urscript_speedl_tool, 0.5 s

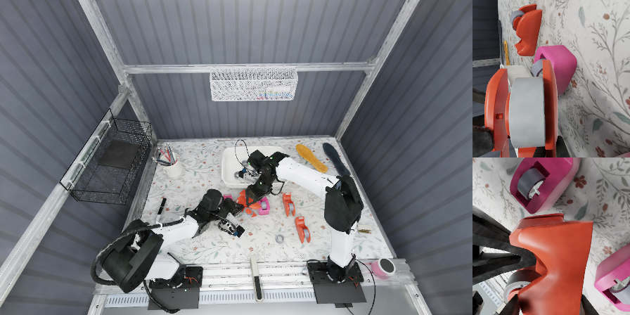R 56 760 379, -38 90 -22, 67 43 61, 46. L 8 793 364, 75 53 39, -45 85 -27, 9. Camera 886, -1 77 63, 100 1 0

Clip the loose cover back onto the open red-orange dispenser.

speedl(in_tool([0.003, 0.000, 0.001, 0.01, 0.00, 0.00]), a=5) # right
rq_move(253) # right
speedl(in_tool([0.000, 0.000, 0.000, 0.00, 0.00, 0.00]), a=5) # left
rq_move(255) # left
